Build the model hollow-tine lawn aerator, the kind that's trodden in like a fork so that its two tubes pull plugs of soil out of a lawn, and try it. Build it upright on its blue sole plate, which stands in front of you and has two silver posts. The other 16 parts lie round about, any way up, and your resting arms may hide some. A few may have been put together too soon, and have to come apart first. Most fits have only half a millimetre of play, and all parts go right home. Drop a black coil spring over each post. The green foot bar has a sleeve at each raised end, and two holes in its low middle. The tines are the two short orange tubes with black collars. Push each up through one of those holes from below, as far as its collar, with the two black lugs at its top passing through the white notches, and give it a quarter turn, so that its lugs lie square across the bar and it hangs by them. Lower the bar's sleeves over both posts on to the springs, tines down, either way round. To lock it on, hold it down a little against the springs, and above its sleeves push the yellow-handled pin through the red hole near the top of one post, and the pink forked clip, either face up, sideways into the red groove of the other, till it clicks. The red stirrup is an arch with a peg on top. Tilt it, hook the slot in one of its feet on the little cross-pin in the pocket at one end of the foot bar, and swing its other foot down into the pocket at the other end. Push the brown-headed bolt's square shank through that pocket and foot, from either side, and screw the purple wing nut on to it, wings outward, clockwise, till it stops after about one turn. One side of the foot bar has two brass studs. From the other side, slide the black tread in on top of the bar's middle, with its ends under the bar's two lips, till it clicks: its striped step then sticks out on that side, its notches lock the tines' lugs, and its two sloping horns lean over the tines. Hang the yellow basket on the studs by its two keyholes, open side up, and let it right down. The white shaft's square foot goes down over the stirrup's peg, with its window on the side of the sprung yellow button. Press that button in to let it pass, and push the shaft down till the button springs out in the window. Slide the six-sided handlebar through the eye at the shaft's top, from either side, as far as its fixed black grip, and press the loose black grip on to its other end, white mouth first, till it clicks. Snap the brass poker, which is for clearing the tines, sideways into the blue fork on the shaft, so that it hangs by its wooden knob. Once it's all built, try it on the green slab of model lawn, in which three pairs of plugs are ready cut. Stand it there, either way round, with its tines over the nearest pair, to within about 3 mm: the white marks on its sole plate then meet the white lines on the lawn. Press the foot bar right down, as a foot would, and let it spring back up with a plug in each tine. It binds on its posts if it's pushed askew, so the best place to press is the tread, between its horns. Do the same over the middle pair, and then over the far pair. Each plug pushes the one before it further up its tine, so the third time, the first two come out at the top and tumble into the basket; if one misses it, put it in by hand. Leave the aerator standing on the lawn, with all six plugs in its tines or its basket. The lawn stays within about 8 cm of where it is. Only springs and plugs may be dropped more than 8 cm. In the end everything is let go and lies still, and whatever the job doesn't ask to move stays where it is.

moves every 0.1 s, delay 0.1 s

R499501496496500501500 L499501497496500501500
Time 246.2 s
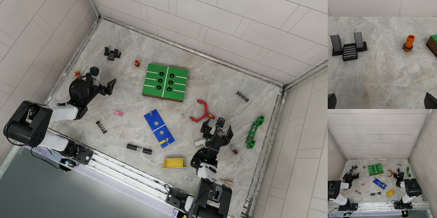C575 R572735295545540580411515543096 L433734357542538582589497455096

R497503493492500503500 L498502493492500503500
R497491494493500502500 L497489495493499503500
R498477498496499501500 L498473500497497501500
R498474501496498502500 L510463498501497499500
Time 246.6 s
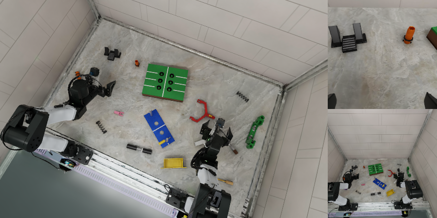C575 R571734293544546577410515542096 L432733355541544580589497455096

R496479501493497503500 L522463491503496498500
R492486501488494505492 L541479471500500499488
R489490500484492507492 L551492457498502500488
R486487499483491508488 L551498446497503501486
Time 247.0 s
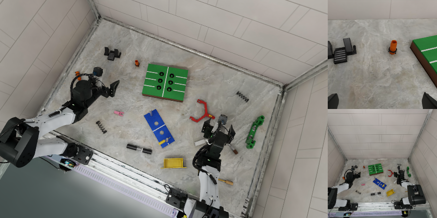C575 R570726295541550576409515539091 L442725349545542579588497452088

R485484496483491508492 L545501441498503501492
R482481489482490508488 L535501439499503501489
R480480484482490509492 L528501438500504501492
R477477478482490510488 L517500447501501500491
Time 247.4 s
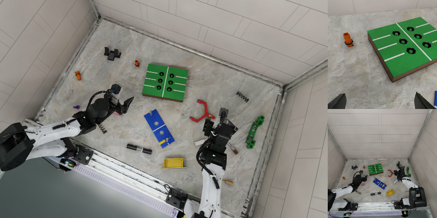C575 R567719296531562572405514529076 L462725327555544572580498440073

R475475473482490510492 L509499455502499500495
R473474466482490511489 L501497455503497499491
R471472461483490511493 L498496450504497499493
R471469458485491511489 L496493437505501497488
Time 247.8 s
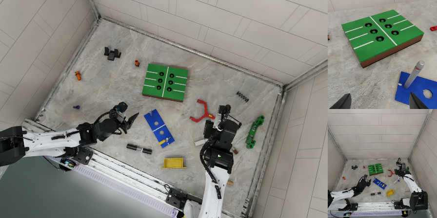C575 R561709291519574565402509519062 L469725307560543567575499433062

R471466458486492510492 L494491431506504496492
R474467462490493508491 L489492435506506495490
R477470466492494507495 L487491444506506494494
R483477474495495505495 L486493461505505495494
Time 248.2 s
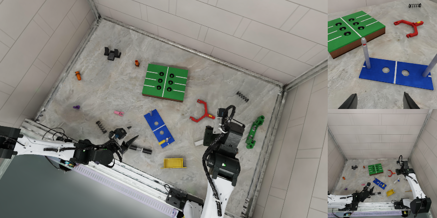C575 R554697282510580559401504512049 L471723281572537558563500422049

R488480482498496503500 L488494471503504496500
R492487489499497502500 L491496488502500498500
R495491492 L493498499502498499500
R496493495 L494499505502496500500
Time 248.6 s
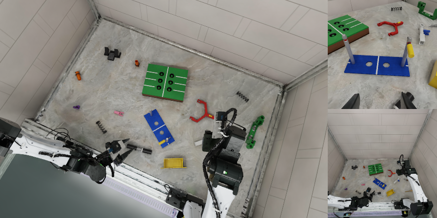C575 R551692277506582557400501509046 L469721269578532553556500417045

R497493496 L495499505501497500500
R498493498 L495499505501497500500
R498492498 L496499505
R499493499 L497499504
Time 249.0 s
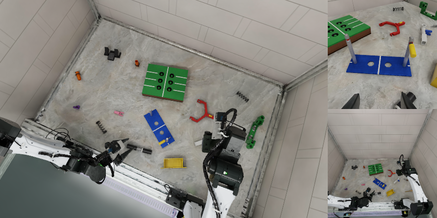C575 R551692277505583556400501508046 L468721270578532554557500418045

R499495499 L498500503
R499498499 L498501501
L499500501
hold
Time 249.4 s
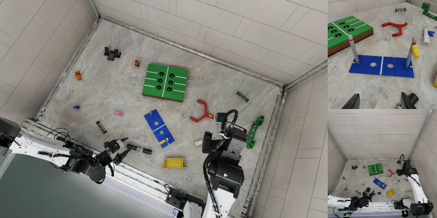C575 R550690276505582557400500507046 L468721271577532556559501419045

hold
hold
hold
L505509495499504509500
L509518491498507517500
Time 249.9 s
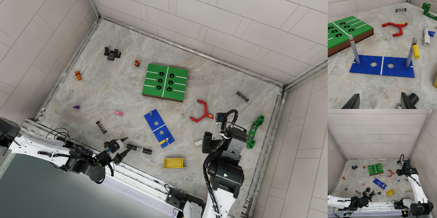C575 R550690276504582557400500507046 L467721271577532556559501419045

L523517486495509525500
L534513484491508528500
L541505486488506526500
L540503489486505524500
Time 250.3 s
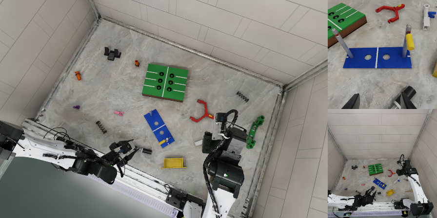C575 R550690276504582557400500507046 L475723268571549551554510416045

L531506493486504523495
L524509495487503522495
L517512496487503521500
L513513496487502520500
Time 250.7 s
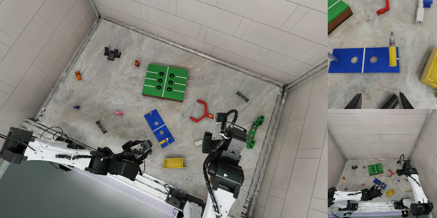C575 R550690276504582557400500507046 L487721267561567543551509414041

L512510498487501518500
L514507499487500516500
L515503501489499511500
L515501503491498507500
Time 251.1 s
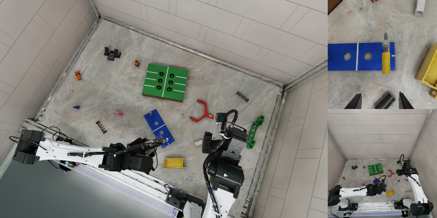C575 R550690276504582557400500507046 L493722268550579536550508414041

L508502501494499505500
L505503499496500503500
L502504498497500502500
L503504498497500502500
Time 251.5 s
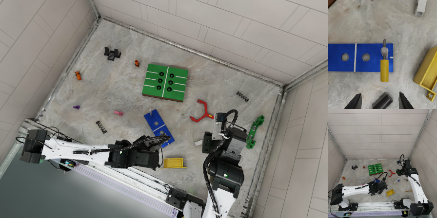C575 R550690276504582557400500507046 L495722269546582533551506414041

L504503499
L504503499
L504502500
L502501500
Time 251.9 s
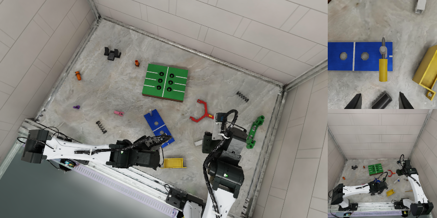C575 R550690276504582557400500507046 L496723269545583532551505414041

hold
hold
hold
hold
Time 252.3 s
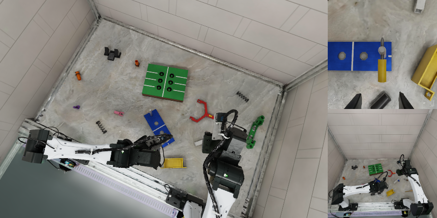C575 R550690276504582557400500507046 L496723269545584531551504414041

hold
L509505503500501497500
L518510505500502495500
L519516508500501496500
L515520508
L509520506500502500500
L505518504
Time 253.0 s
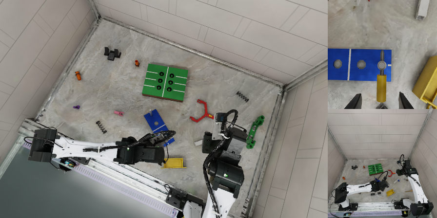C575 R550690276504582557400500507046 L501727271546583531552503415041

L502513502
L501509500
L500506499
L500506499
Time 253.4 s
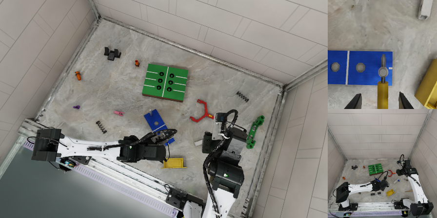C575 R550690276504582557400500507046 L502729272546583530552502415041

L499506499
L498506499
L498505499
L499503499
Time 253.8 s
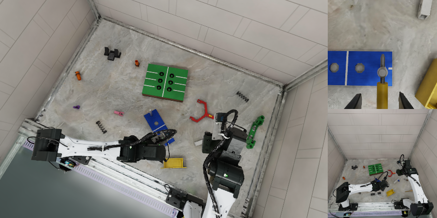C575 R550690276504582557400500507046 L501730272546583530551502414041

hold
hold
L500500499501499500460
L499500499500499501460
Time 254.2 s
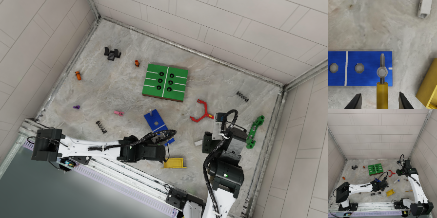C575 R550690276504582557400500507046 L502731272547583530551503414030

L499500500500499501481
L499500501501499501489
L499500500501499501489
L499500500501499501489
L499500502
L499500502
L499500502
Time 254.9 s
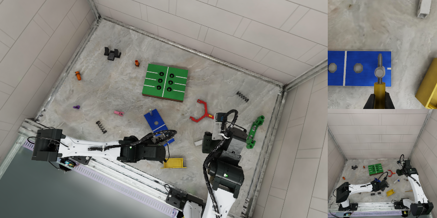C575 R550690276504582557400500507046 L502731272547583530551502414012

L499500502
L499500502
hold
hold
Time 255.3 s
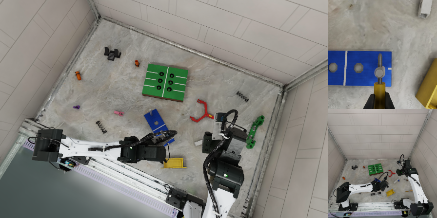C575 R550690276505582557400500507046 L502731272546583531551503414012

L494501497
L490503493
L490501492
L490499491500499499490
L484501490
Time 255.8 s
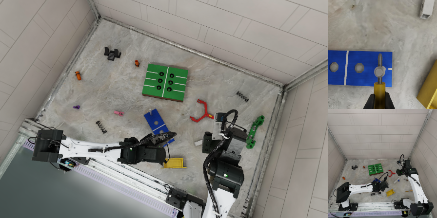C575 R550690276505582557400500507046 L501731272546582533553505415012

L479504490498501501490
L477503488497502501490
L478502486496503502490
L483503487496503502490
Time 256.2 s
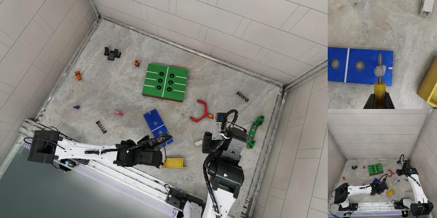C575 R550690276505582557400500507046 L498731270547581535553505416011

L486503489496503502490
L489503491496502502490
L489503491496503502490
L489503492496503502490
L490503492496503502490
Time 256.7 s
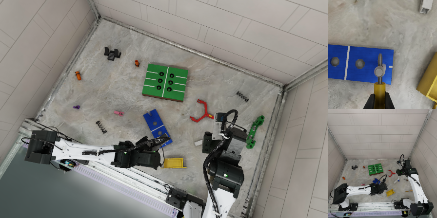C575 R550690276505582557400500507046 L497730270548581534553505415011

L491504492497502502490
L495504494498502502490
L496503496
L497503497
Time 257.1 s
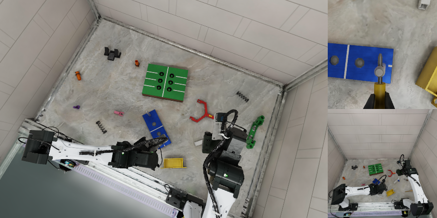C575 R550690276505582557400500507046 L495730268548581533552504415011

L497503498
L498503498
L498503498
L498503499
L498503499
L498503499
L498503499
L499503499
L499503499
L499503499
L499503499
L499503499
L499503499
L499502499
L504502502
L510502506500501500490
L514502508501501499490
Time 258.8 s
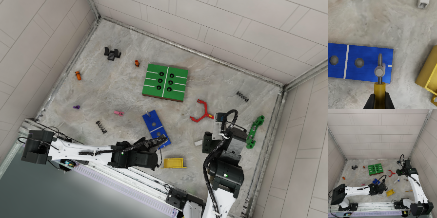C575 R550690276505582557400500507046 L495730268548582532552503414011

L518501510
L515503508500501500490
L512504507499501502490
L509503506498501502490
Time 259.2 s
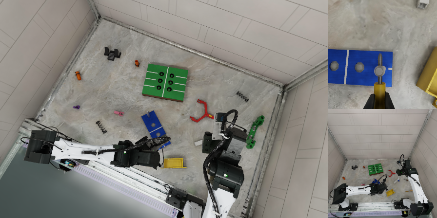C575 R550690276505582557400500507046 L497731269547582532550505413011

L507502506498501502490
L506501505498497500490
L505500504499494499490
L507499502500494497490
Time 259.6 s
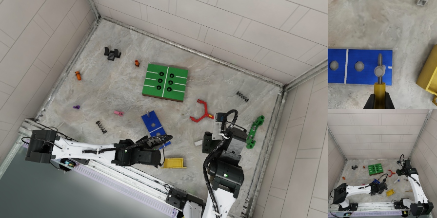C575 R550690276505582557400500507046 L497731269545584530549504413011

L509498500501496496490
L508498501502498495490
L507499501503499495490
L500503501503499497490
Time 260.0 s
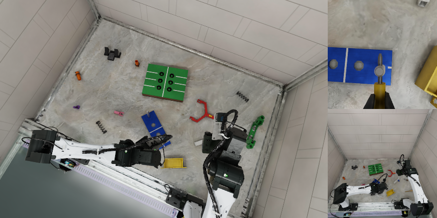C575 R550690276505582557400500507046 L497731269545584530551504414011

L493507500502500499490
L492504497500500500490
L491501495
L493502496
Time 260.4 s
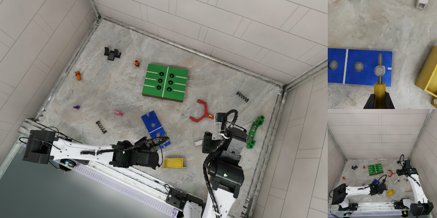C575 R550690276505582557400500507046 L496731268548582531551503414011

L494502498
L495502500
L495502501
L495502501
L495502501
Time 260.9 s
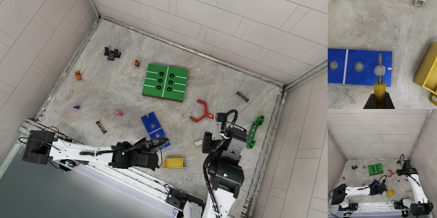C575 R550690276505582557400500507046 L495731267548582531550503413011

L496502501
L496502502
L497502502
L497501502
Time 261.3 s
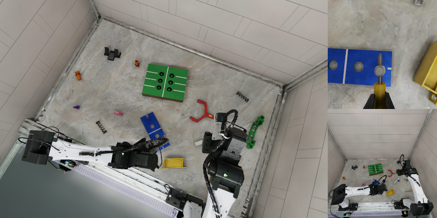C575 R550690276505582557400500507046 L495731267548582531550503414011

L497502502
L497501502
L498501502
L498502502
L498501502
L498501502
L498501502
L499501502
L499501502
L499501502
L499501502
L499501502
L505500505501500499490
L510499509502500497490
L514499511502500497490
L518499512503500496490
L518502513502500497490
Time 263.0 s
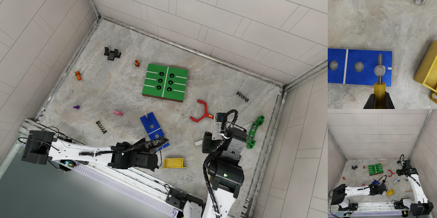C575 R550690276505582557400500507046 L495731267547583531550504413011

L518505514502500498490
L517504513501501499490
L514503512500501500490
L511503510499501501490
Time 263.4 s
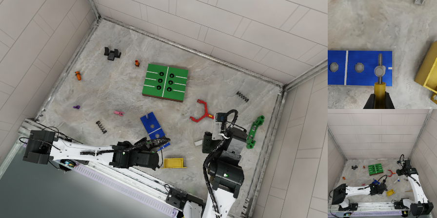C575 R550690276505582557400500507046 L496731267547583530548504413011

L510503510499502502490
L510501512499498501490
L510500513500495499490
L509500510501492498490
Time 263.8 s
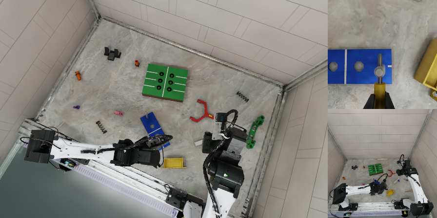C575 R550690276505582557400500507046 L495731268545585527547503412011

L508501507501490498490
L511500505502492496490
L513499503503495495490
L512499503504497494490
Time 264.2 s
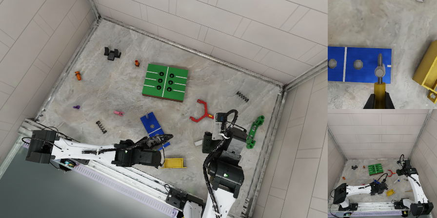C575 R550690276505582557400500507046 L496731267543586528551502414011

L511500504504499493490
L510500506505499493490
L510500505504500492490
L509500504504501493490
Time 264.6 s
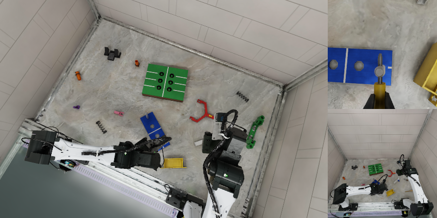C575 R550690276505582557400500507046 L496731267545584531552504415011

L508500504504502493490
L500503502502501497490
L492507501500501502490
L494504500500500503490
